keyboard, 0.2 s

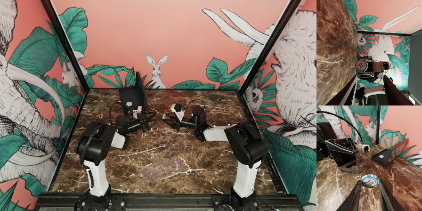R 54 734 516, -92 17 36, 37 7 93, 39. L -7 711 503, 90 -5 43, -8 -100 5, 56. Camera 878, 1 77 64, 100 -2 0

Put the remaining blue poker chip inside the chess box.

R> x3
